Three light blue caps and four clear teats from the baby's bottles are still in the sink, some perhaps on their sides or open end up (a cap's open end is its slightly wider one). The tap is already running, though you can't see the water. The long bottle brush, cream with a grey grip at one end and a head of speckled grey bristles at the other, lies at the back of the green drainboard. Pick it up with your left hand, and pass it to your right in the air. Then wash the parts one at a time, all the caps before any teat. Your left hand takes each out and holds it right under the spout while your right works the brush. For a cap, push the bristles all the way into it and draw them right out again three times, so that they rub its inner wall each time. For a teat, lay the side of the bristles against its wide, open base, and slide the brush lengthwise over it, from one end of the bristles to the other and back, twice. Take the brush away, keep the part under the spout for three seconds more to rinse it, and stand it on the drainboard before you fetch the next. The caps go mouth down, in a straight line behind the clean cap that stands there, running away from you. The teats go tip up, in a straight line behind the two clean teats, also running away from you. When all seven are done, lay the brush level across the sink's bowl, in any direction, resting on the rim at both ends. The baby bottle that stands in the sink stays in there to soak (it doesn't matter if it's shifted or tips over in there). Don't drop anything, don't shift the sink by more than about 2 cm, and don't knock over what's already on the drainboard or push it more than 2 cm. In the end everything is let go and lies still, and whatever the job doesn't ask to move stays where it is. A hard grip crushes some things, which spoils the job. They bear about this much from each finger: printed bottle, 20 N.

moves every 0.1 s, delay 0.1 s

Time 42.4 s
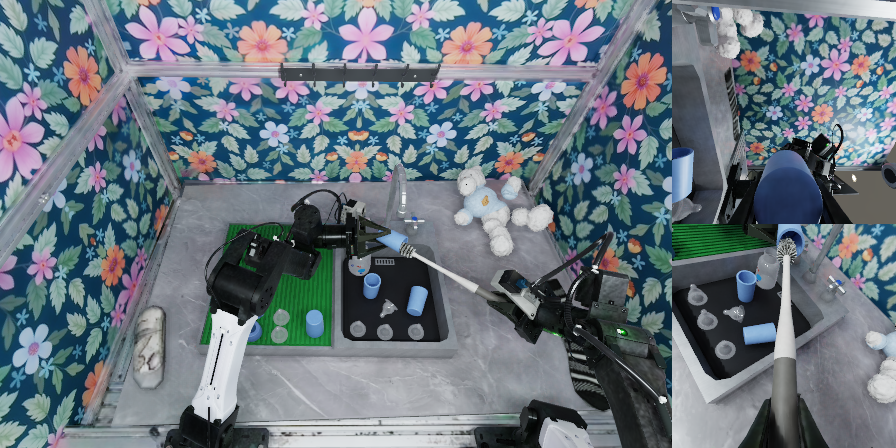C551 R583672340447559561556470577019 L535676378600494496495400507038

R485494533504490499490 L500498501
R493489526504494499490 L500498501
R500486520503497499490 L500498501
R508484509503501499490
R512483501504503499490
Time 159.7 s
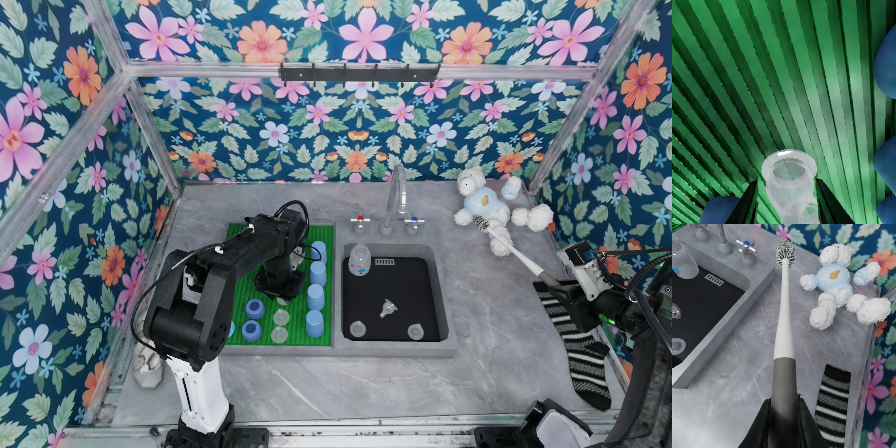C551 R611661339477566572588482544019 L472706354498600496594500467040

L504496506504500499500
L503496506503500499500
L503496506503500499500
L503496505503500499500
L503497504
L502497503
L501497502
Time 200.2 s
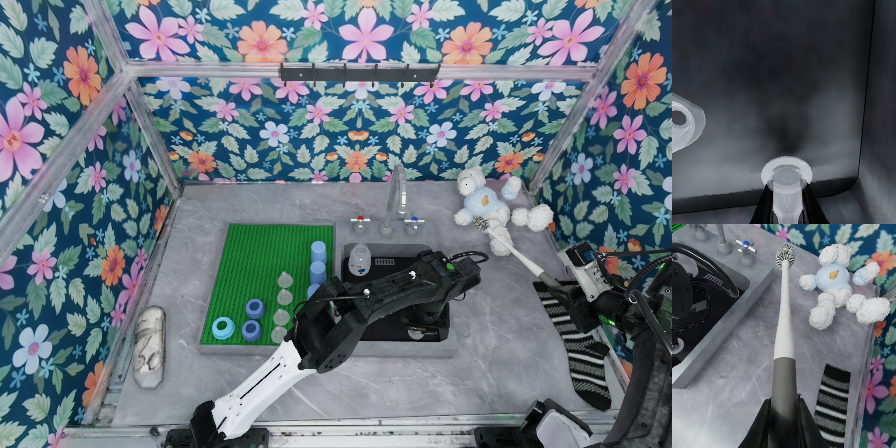C551 R611662338478566572588482544019 L553712338502600501599499483018

L489471511501503484490
L492473518503503480490
L495474523505505477490
L496474526507506476490
L496473531510508474490
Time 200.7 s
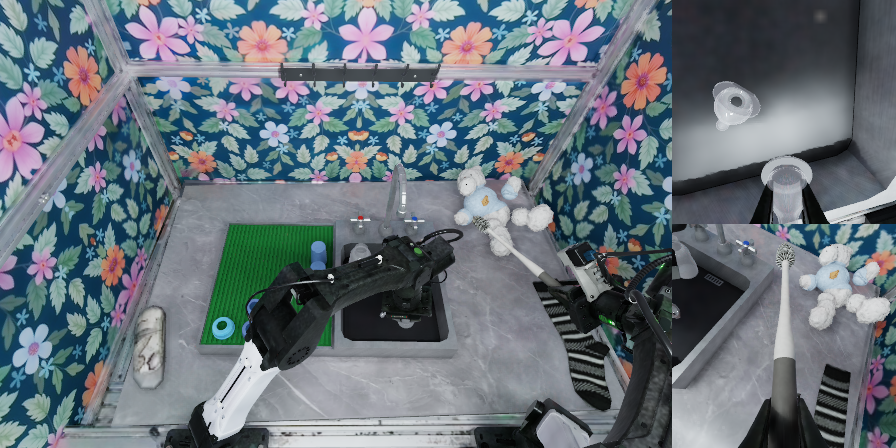C551 R611662338478566572588482544019 L543701342520598501597481483018

L496471536512509472490
R491501499497500505490 L497471540514510471490
R483501498495501509490 L500471543516511471490
R469501496491502514490 L505471543519512472490
R461500493488504518490 L508470542521512473490
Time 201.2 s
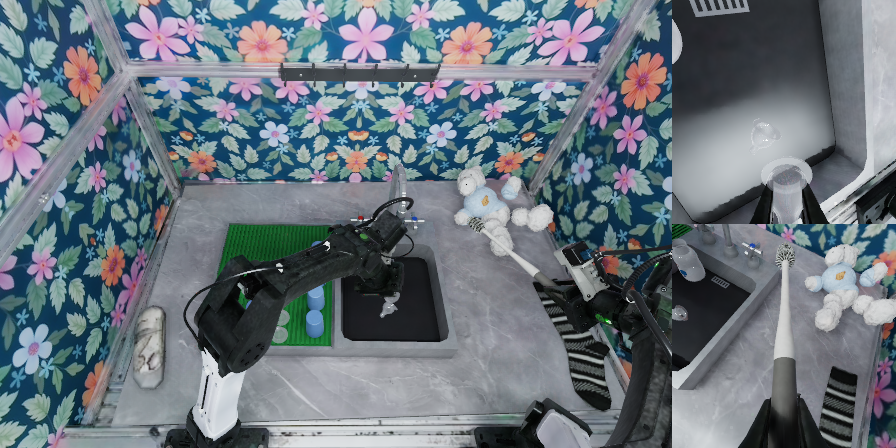C551 R607662338472566569588488546019 L535693355547588511586457474018

R457500489486505519490 L512468539522512475490
R459501487484508519490 L514466537523512476490
R471502489486509515490 L514469529520510481490
R475503488486510515490 L514469526521510482490
R478504488487510514490 L514468524521509483490
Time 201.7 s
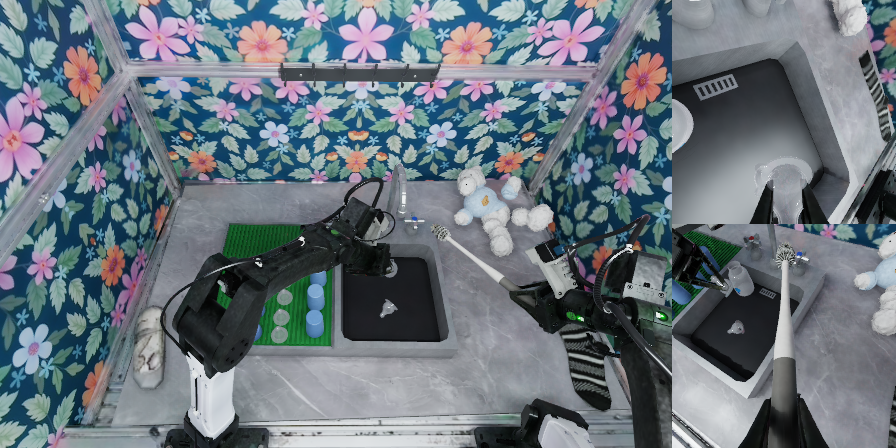C551 R589661334458568560587513547019 L536687366566572522573446458018

R478505489488508513490 L512469522520508484490
R481507490488507513490 L509468523520507485490
R486511493487507512490 L508468521519507487490
R489512495488507510490 L506470519518507488490
R491512496490506508490 L506472516517506489490
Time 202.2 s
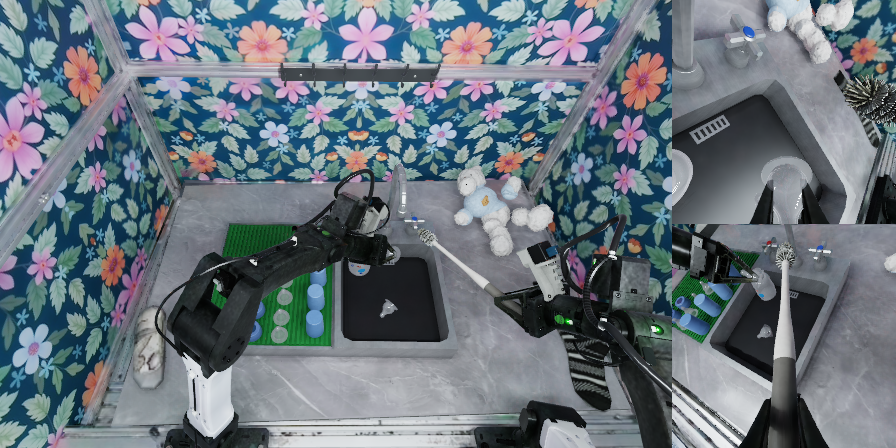C551 R580660330450567555586530542019 L537681372576559528563445446018

R493510497492505507490 L505475514515505491490
R497508500495504504490 L505479510512504492490
R497507502494504506490 L505481508510504494490
R495508504494503508490 L505484506509503495490
R493508504493502510490 L504486506508503496490
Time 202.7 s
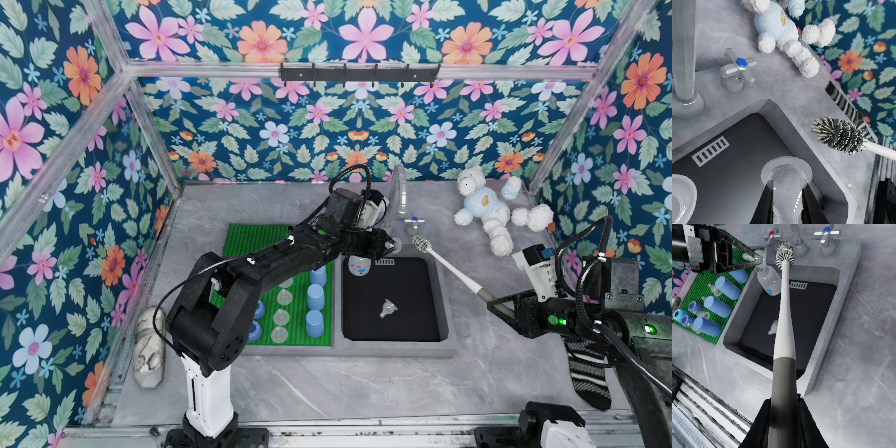C551 R578662329447567551585540535019 L537678375579554530559446440018

R492509505492502510490 L504486506507503496490
R494507504494501508490 L504487505507503496490
R496505503497501505490 L503488505506502496490
R497504502499500503490 L502490504505501497490
R498504502 L501494502503500498490
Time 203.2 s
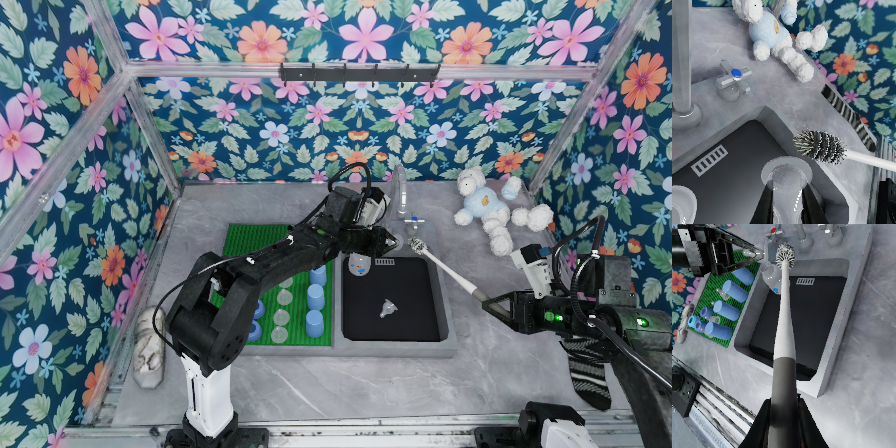C551 R577663330442566548582548531019 L538675376581549531556448436018

R499504502 L500497501
R499504501
R499503501 L499503499
R499502501 L499504499
L499503499
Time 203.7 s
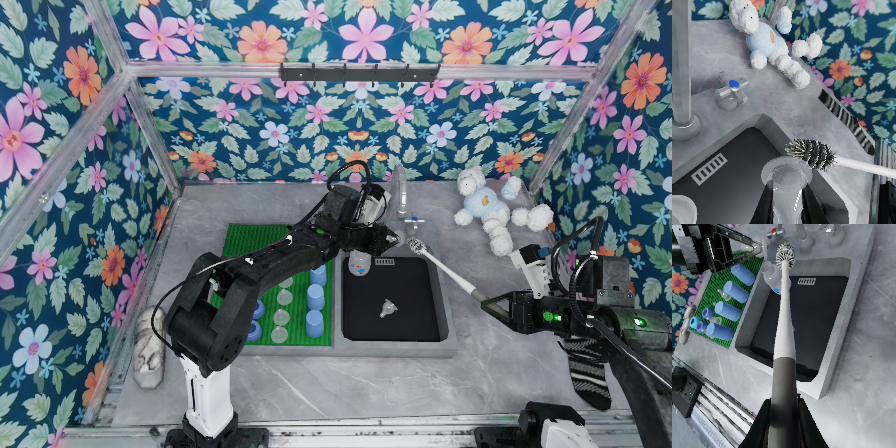C551 R576664330442565548581549531019 L538674376582548532556448435018

L500502499
hold
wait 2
R497497499499497500490
R494492499500495500490
R493490499500494500490
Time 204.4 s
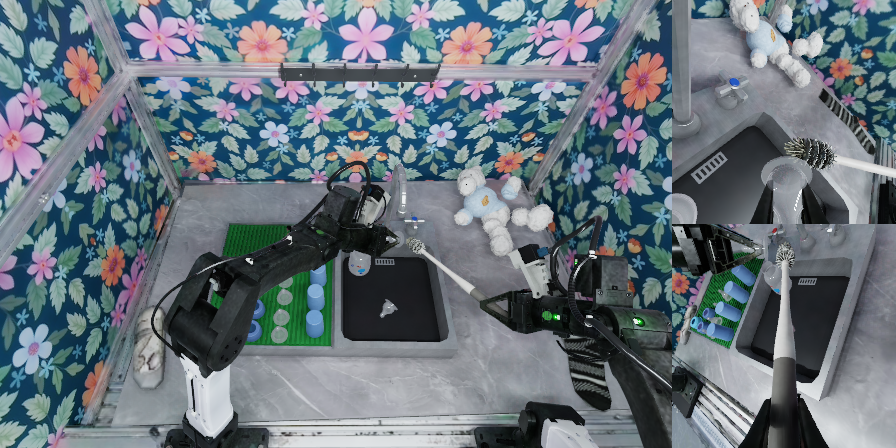C551 R575664331441566546580551531019 L538674376582548532556448435018

R493486498502494500490
R495487498503496500490
R497490498502497499490
R497494504502497499490
R496495511502496499490
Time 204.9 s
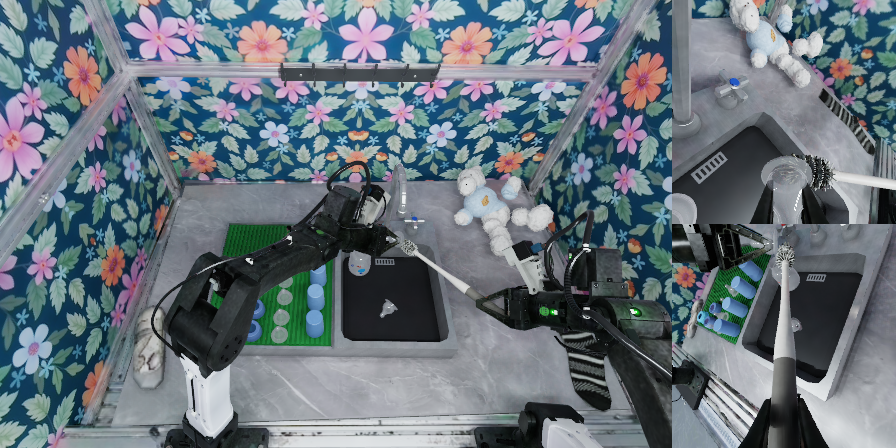C551 R573663331438566543578552534019 L538674376582548532556448435018

R494497520503495499490
R493498528504494499490
R492497530505494499490
R493494529507494499490
R494490523508496499490
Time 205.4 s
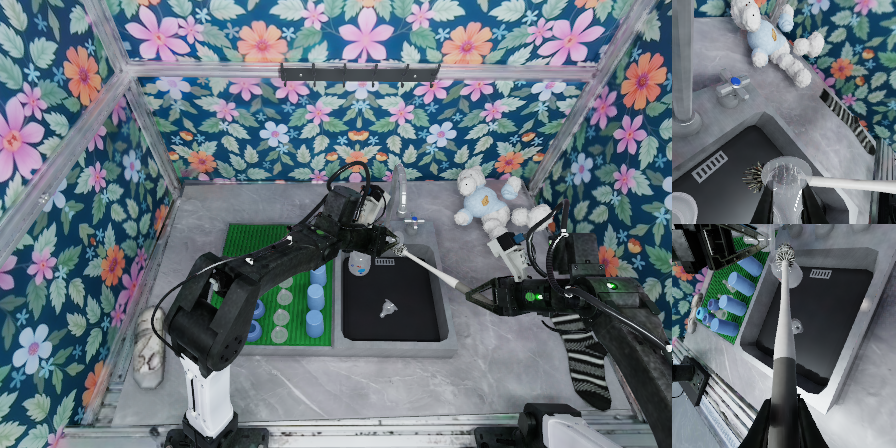C551 R571668338435568536576554536019 L538675376581548532556448436018

R496488517508497499490
R499488509507498499490
R501489505506499499490
R504488496505500499490
R507486489505502499490
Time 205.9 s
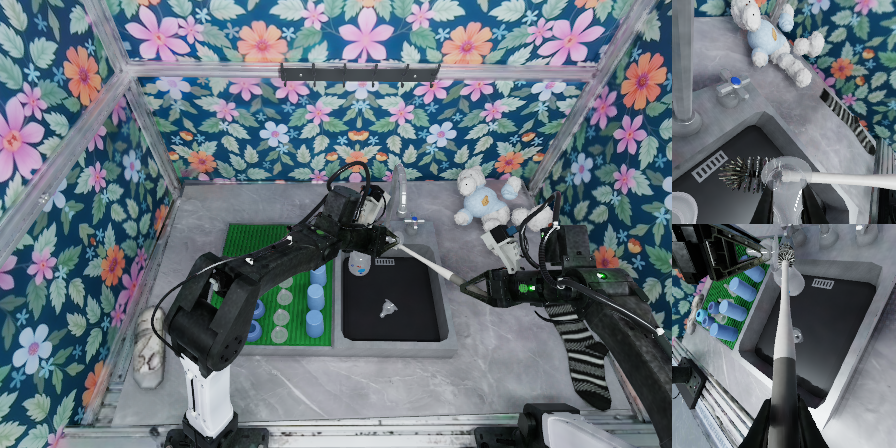C551 R570667341435566537576553539019 L538674376581548532556448436018

R509484480504503499490
R510484474504504499490
R508488473502503499490 L500503501
R506491474501503499490 L500503501
R504496481 L500503501
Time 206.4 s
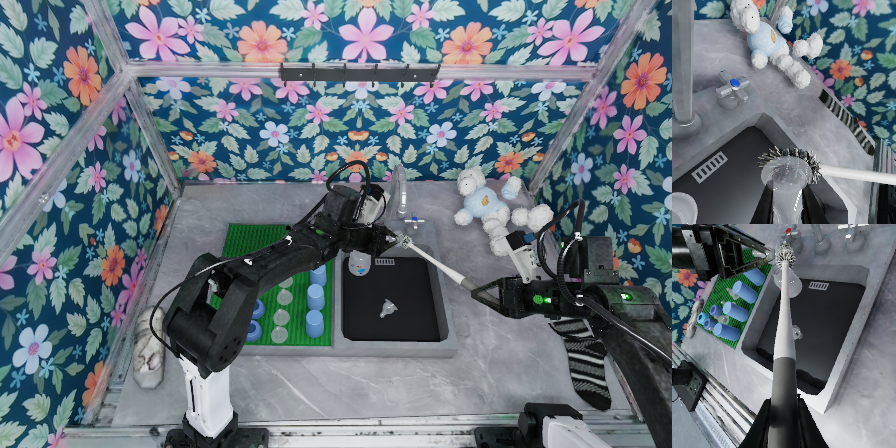C551 R573662334438565543578550537019 L538674376582548532556448435018

R502498485 L501503500
R499501497499499500490 L500503500
R497503505499497500490 L500503501
R495506516499496500490 L500503501
R493506524501494500490 L501502501
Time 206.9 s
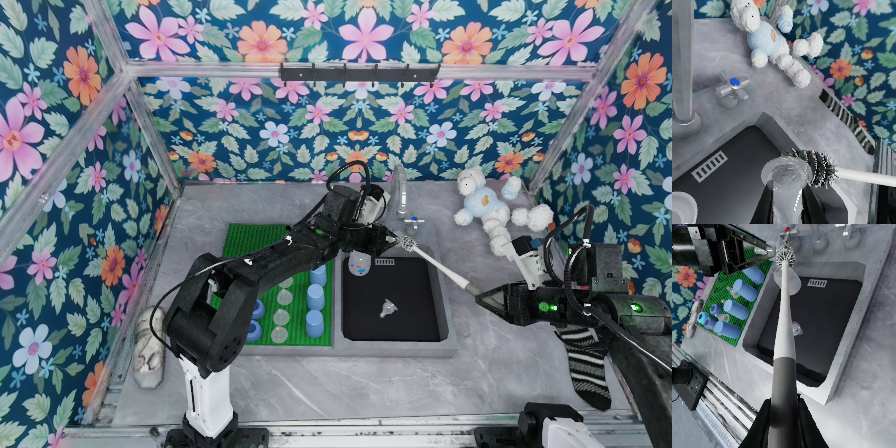C551 R573662333438566543578550536019 L538674376582548532556448436018

R491505527502494500490 L501502500
R492501526504494500490 L501502501
R493495520506495500490 L500502501
R496492515507497499490 L500502501
R498489509507498499490 L501502500
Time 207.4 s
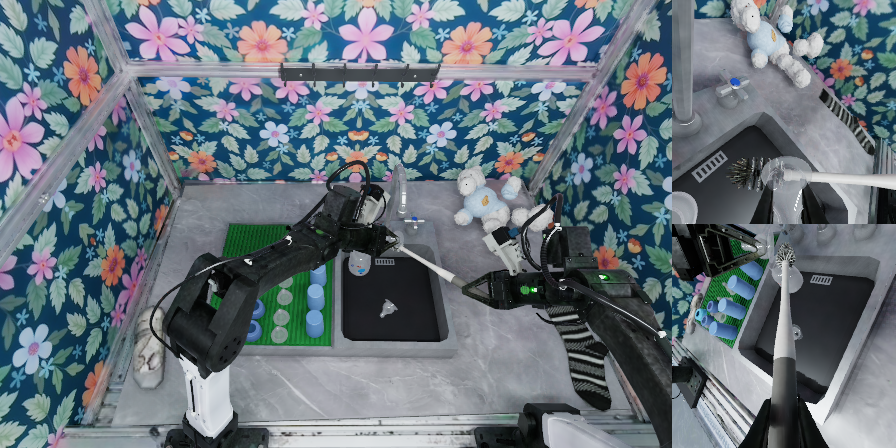C551 R570668341435567536576553538019 L538674376582548532556448436018

R500488504506499499490 L501502500
R504487496505500499490
R506486489504502499490
R509484480504503499490
R510484474503504499490
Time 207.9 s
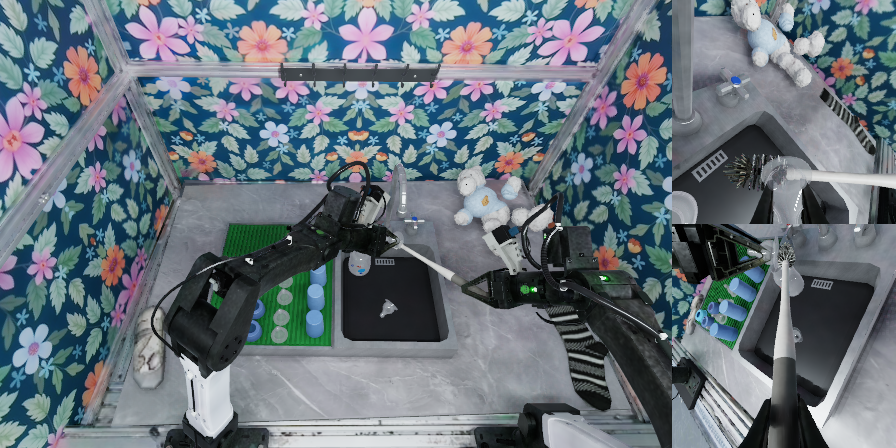C551 R571665339436566540577551538019 L538675376581548532556448436018

R508486473502504500490
R506490474
R504495480500501500490
R502497485
R501500490499500500490
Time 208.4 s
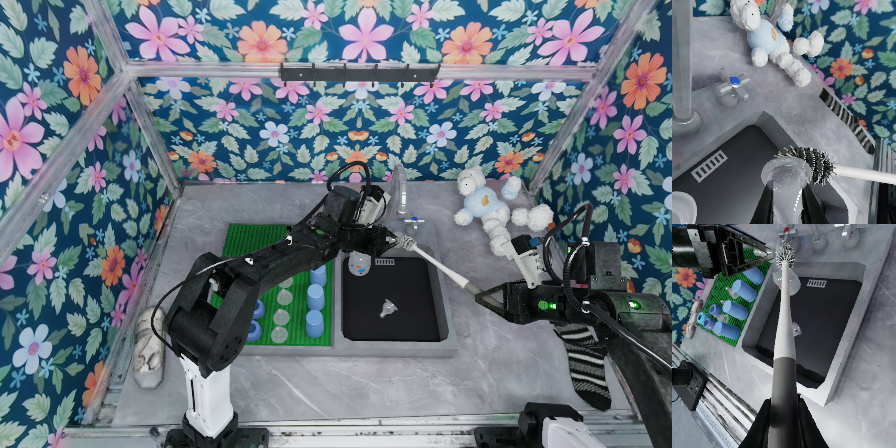C551 R573661332438565544579550536019 L538675376582548532556448436018

R501501493
R504504493499502500490
R508507493499504500490
R512508484500507500490
R514506476500510500490
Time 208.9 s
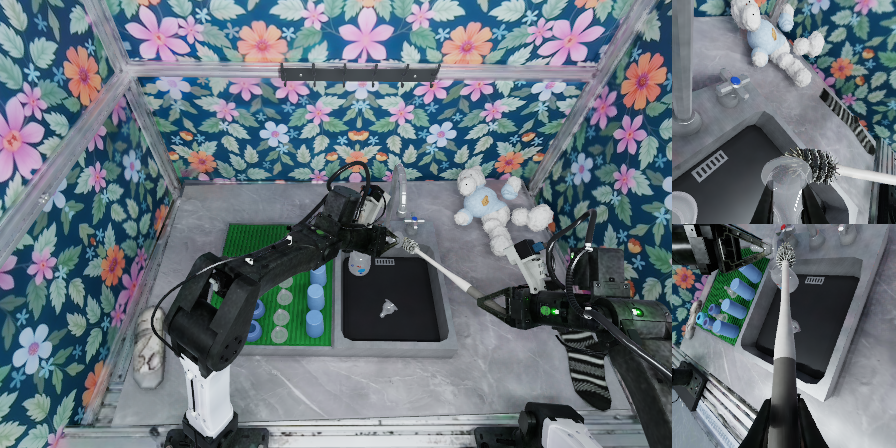C551 R575663330440566546580551532019 L538675376581548532556448436018

R515503479503506495490
R515501486506502490490
R521501498508498484490
R528502506510497480490
R536499512512496477490
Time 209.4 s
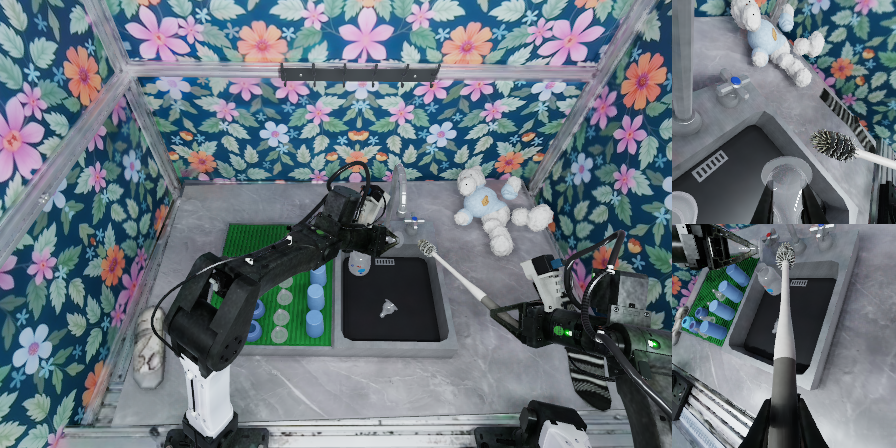C551 R582664326449566555586541532019 L538675376581548532556448436018

R540495515514495476490
R542492516515494475490
R542492515515493475490
R528491509512492480490
R525491510512492482490
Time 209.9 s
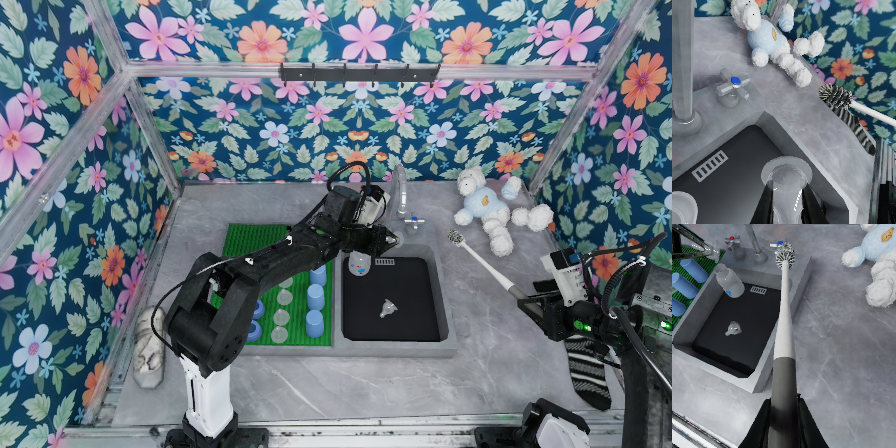C551 R598664333465569563592514536019 L538675376581548532556448436018

R522490509511492483490
R524490510511494484490
R518490508509495487490
R514490507509495489490
R512490507508496490490
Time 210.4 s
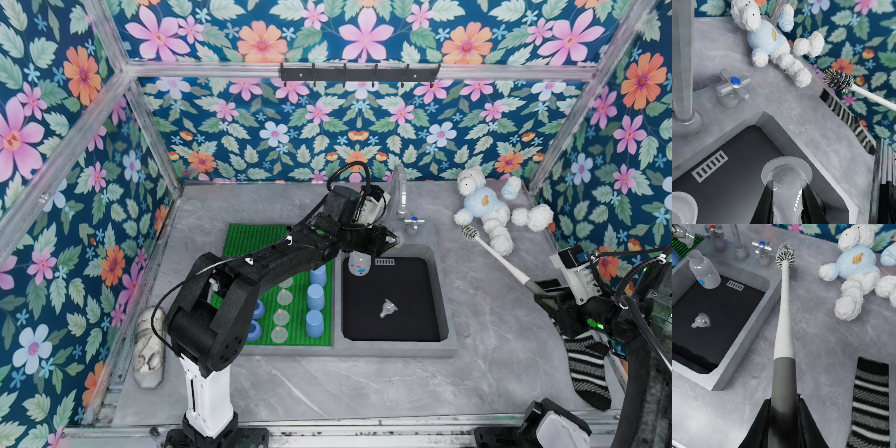C551 R605663335471568568591497542019 L538675376581548532556448436018

R513490506507497491490
R512492506506497492490
R511492505506498493490
R510492505506498493490
R510493504505498493490
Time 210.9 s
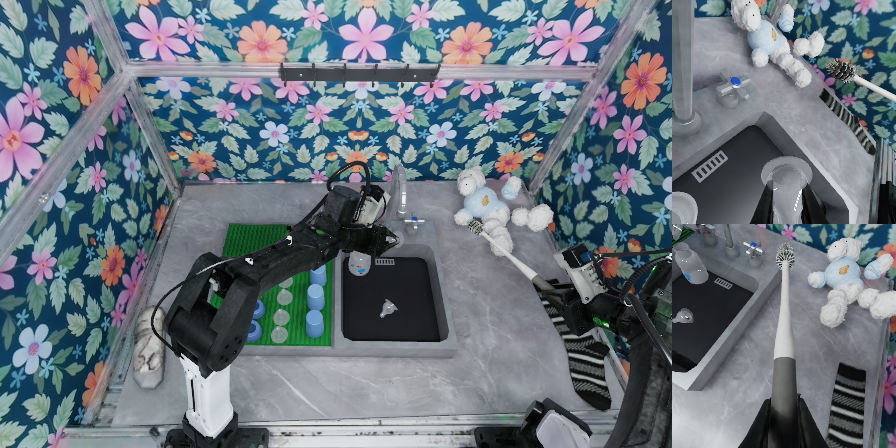C551 R609663338475566571589487543019 L538675376581548532556448436018

R509494503504498494490
R506495502503498496490
R503495501503499497490
R501495500
R501495499
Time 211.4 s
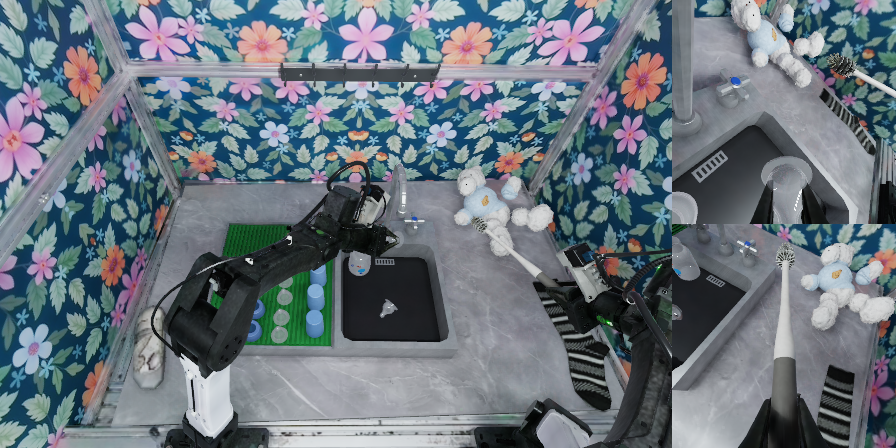C551 R611662339477565572588483544019 L538675376581548532556448436018

R500496499
R500496499
R500497499
R500497499
R500498499
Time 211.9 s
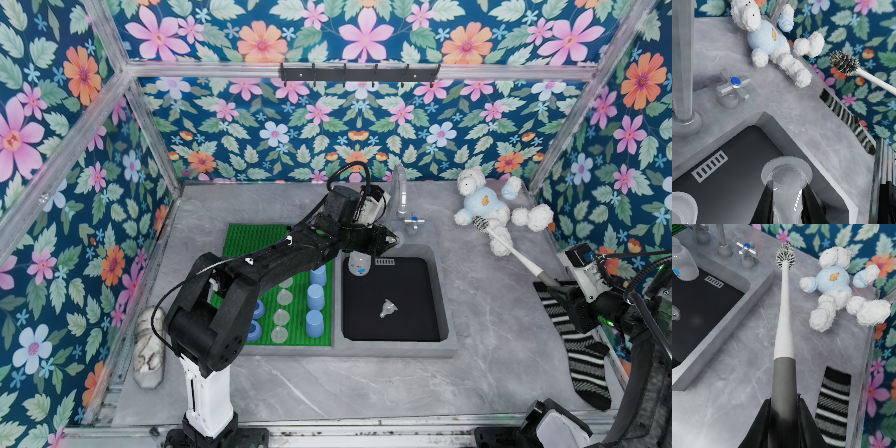C551 R611662339477564573588482544019 L538675376581548532556448436018

hold
hold
hold
hold
hold
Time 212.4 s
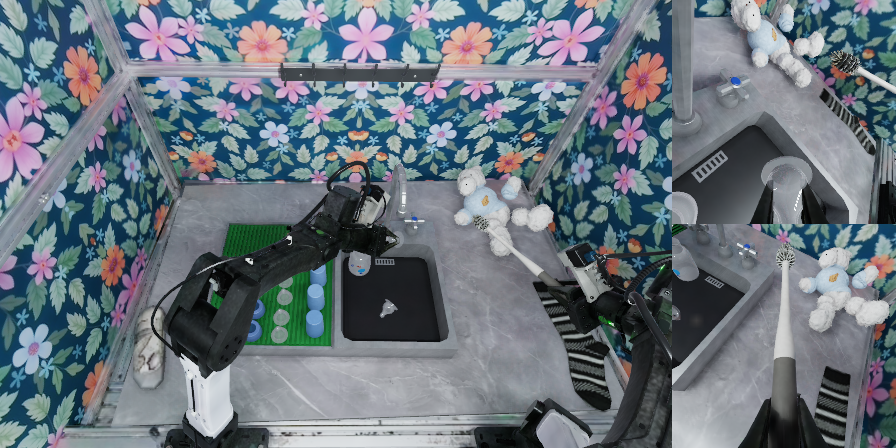C551 R611662339477564573588482544019 L538675376581548532556448436018

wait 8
L489504502498498504490
L478508503497495508490
L464512504494492514490
L453511505493490518490
L461503503495492514490
L460494502496493514490
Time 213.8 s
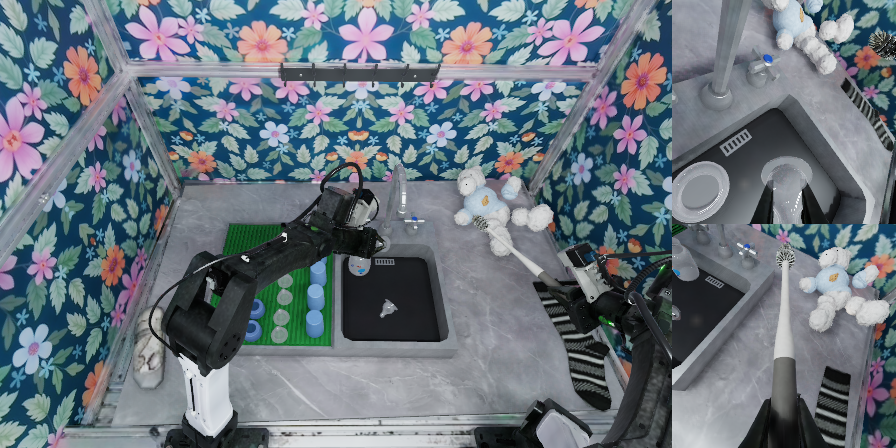C551 R611662338477564573588482544019 L528682378571562534568452445018

L457489501496493515490
L461488501496494514490
L455489501495494515490
L452491499494494516490
L455493497494495515490
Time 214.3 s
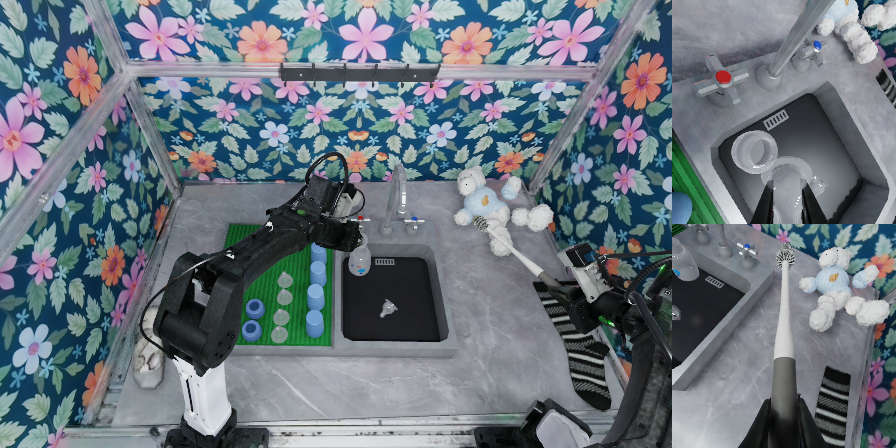C551 R611662338477564573588482544019 L515681381558574534579461452018

L452495496493495516490
L451497495491496517490
L454497495491496516490
L452505495490497517490
L451516493487497518490
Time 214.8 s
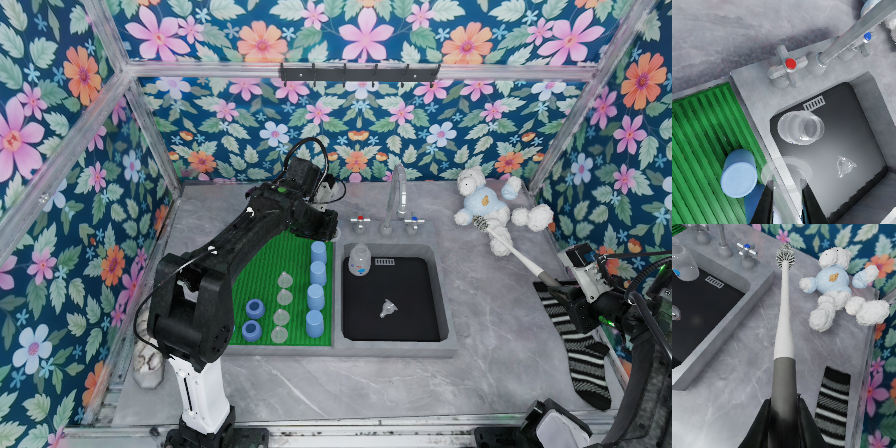C551 R611662338477564573588482544019 L499677383543583534587472459018

L456521491486498517490
L456525491485498518490
L456525490485498518490
L462521491486498516490
L463527490485498517490
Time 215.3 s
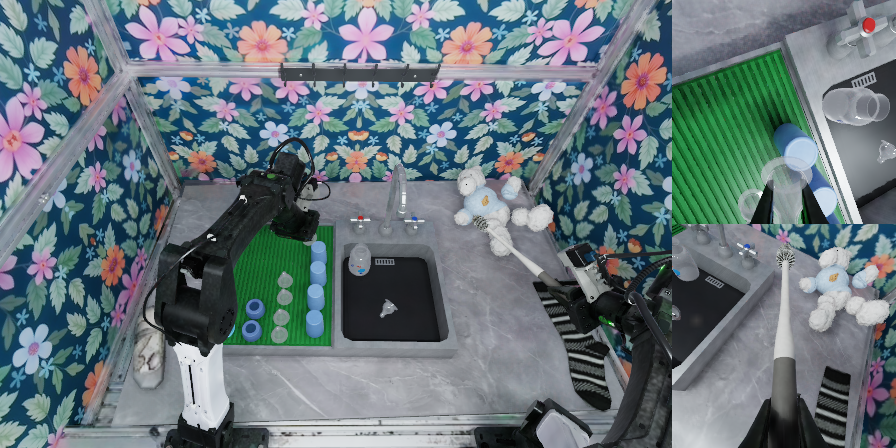C551 R611662338477564573588482544019 L485685384525594523592484465018

L466530490485499517490
L471527489486500515490
L475527488486500514490
L479523489486500513490
L483521490487500513490
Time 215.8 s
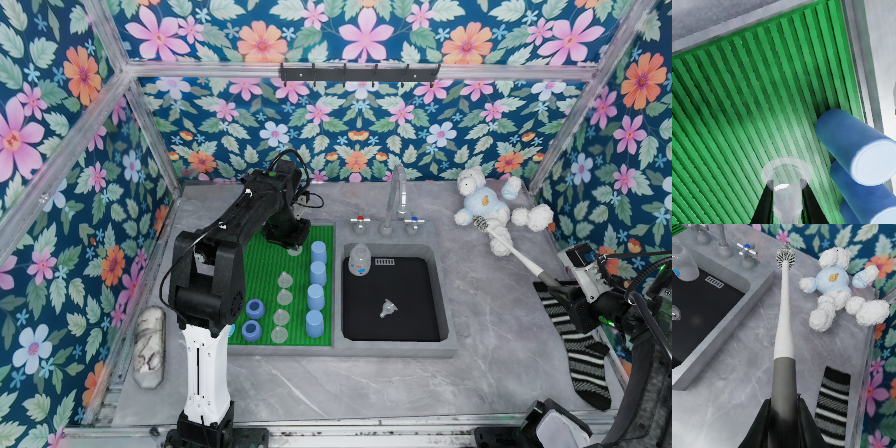C551 R611662338477564573588482544019 L478696384511599511594493466018

L484519489488499512490
L487512487490499509490
L490509487492499506490
L492506489494499504490
L494508489495500504490
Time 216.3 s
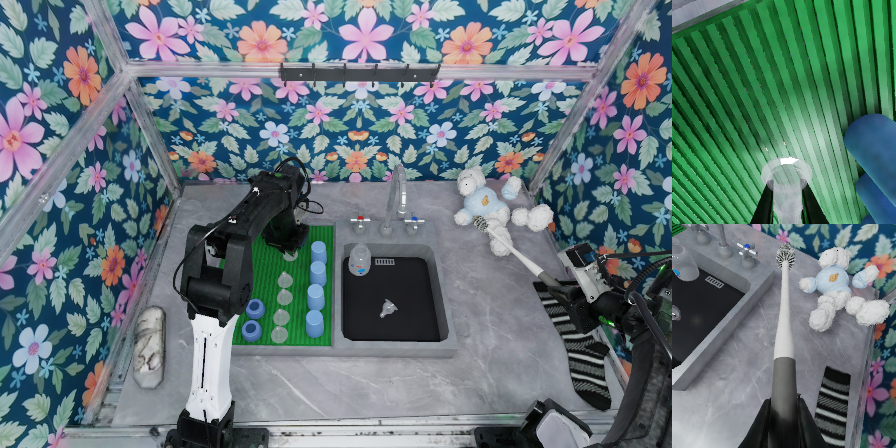C551 R611662338477564573588482544019 L475701385504600505594498466018

L494511489495500503490
L494514489495500503490
L494515488494499503490
L495513489494499503490
L495510489494499503490
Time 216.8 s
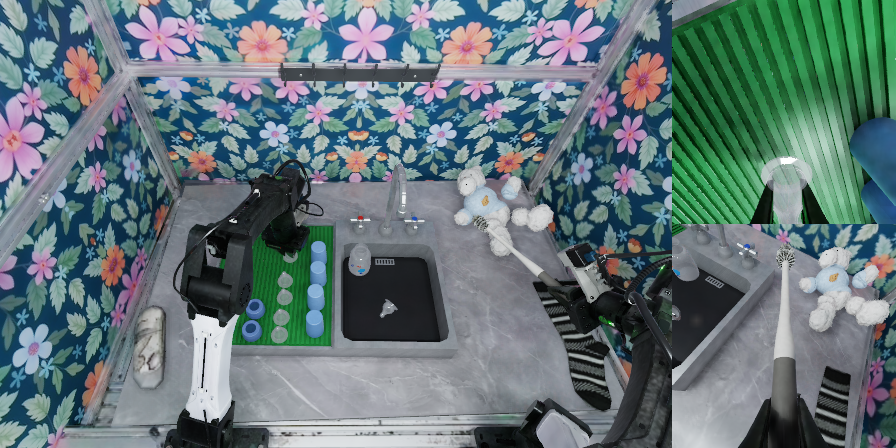C551 R611662338477564573588482544019 L475703385504600506594498466018

L494509488494499503490
L494508487494499503490
L494507487494499503490
L494507487494499503490
L494505488494499503490
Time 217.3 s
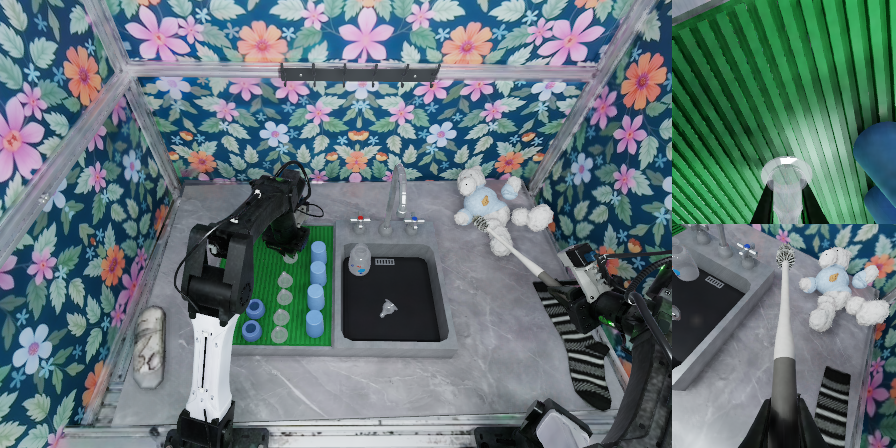C551 R611662338477564573588482544019 L475704384503600505594499466018

L496504490495500502490
L497503492496500502490
L498501495
L499500498
hold
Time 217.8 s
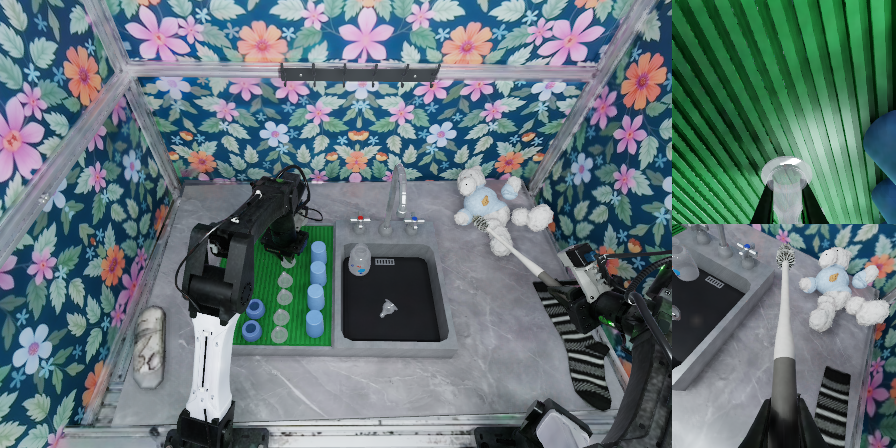C551 R611662338477564573588482544019 L474705382501600500594499466018

hold
hold
hold
L501499501501500500524
L501498501501500500524
L501498501501500499517
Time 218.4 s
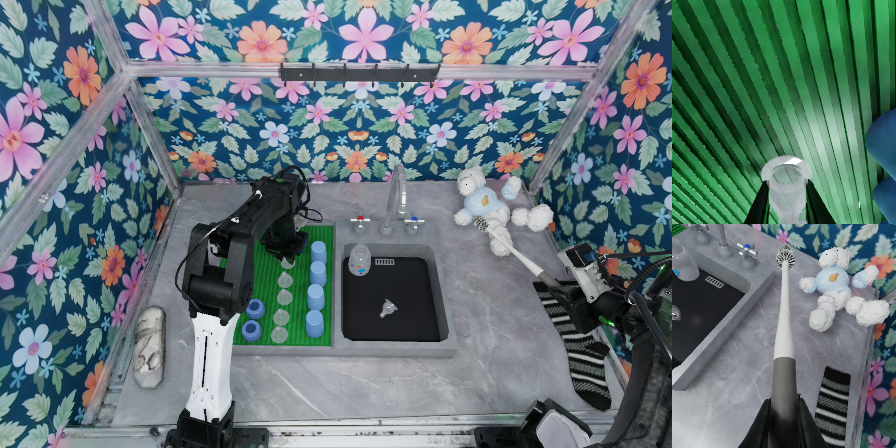C551 R611662338477564573588482544019 L473705382501600500594499466040

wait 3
L501498501
hold
L501498501
L501498502
L500497502
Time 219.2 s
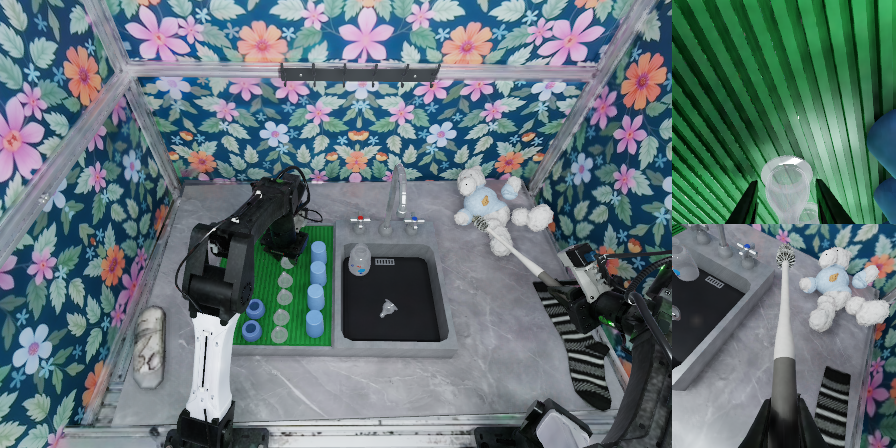C551 R611662338477564573588482544019 L473706381501600500594499466040

L500497502
L500497501
L500497501
L500497501
L501485501502501499500
L502472501504502499500
L511454500510505496500
L519438500516508493500
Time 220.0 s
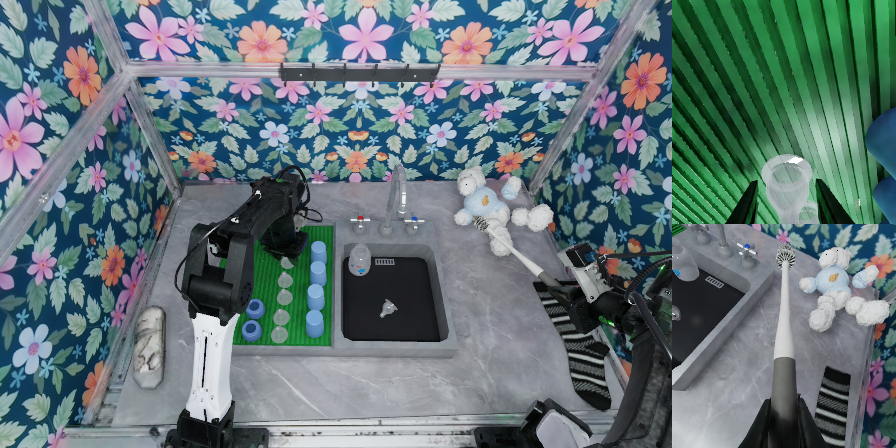C551 R611662338477564573588482544019 L473703381501600502594500466040

L533436494519511490500
L546446486519513489500
L551469481515513489500
L550485481513511490500
L541493487511508491500
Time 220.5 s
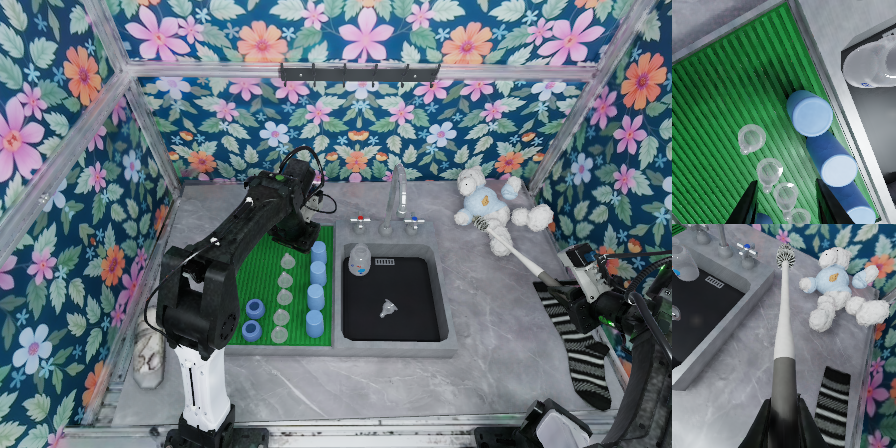C551 R611662338477564573588482544019 L487684375514597522588498452040

L539495489512506490500
L541493489513505489500
L537493491511504490500
L540494491511504490500
L541498491512503489500
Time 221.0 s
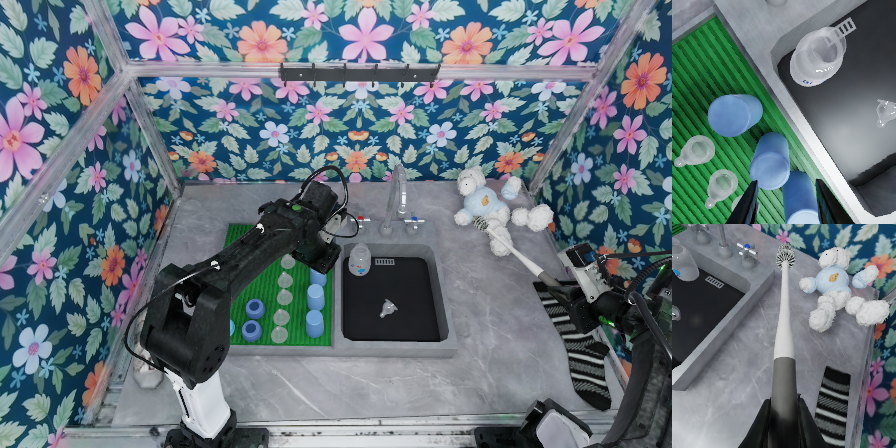C551 R611662338477564573588482544019 L500686367523593529583497444040

L535500491510502490500
L537502490510503490500
L539501493512503489500
L535501494511502489500
L537503492511503489500
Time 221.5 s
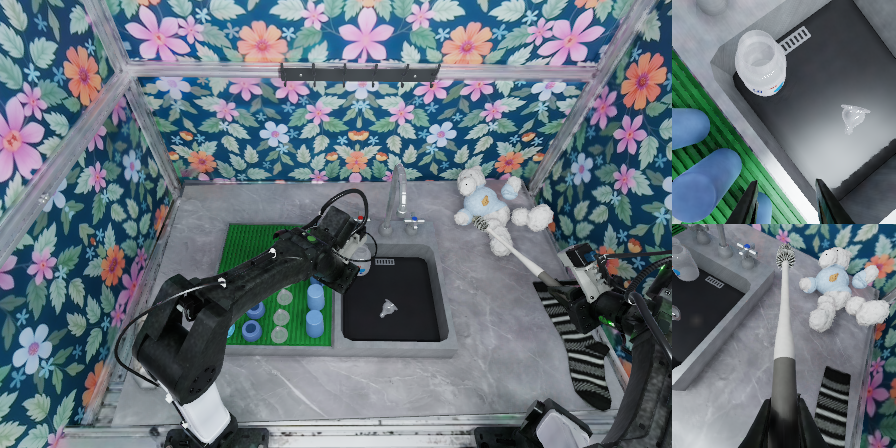C551 R611662338477564573588482544019 L512692357533589532578494438040

L539504495512502488500
L536504496512502488500
L537505496512503488500
L535504500512502487500
L534504501512502488500
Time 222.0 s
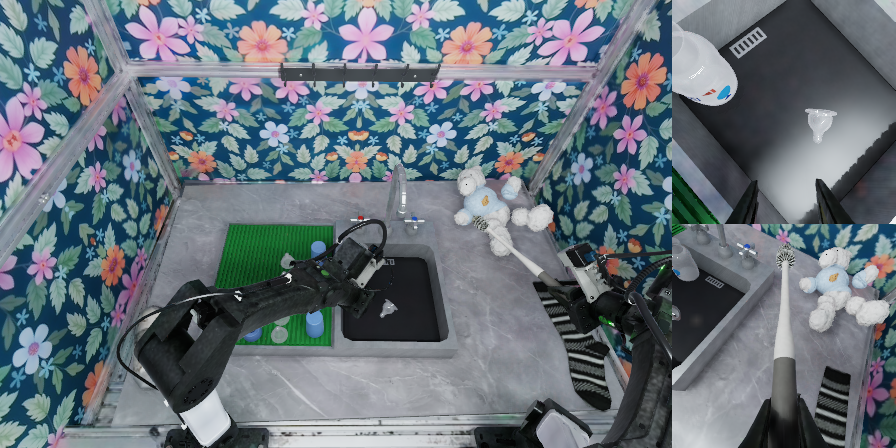C551 R611662338477564573588482544019 L523699351544582537573492432040

L529503503510502489500
L526505505509502490500
L521507506507501491500
L519508504506501493500
L518506503505501493500
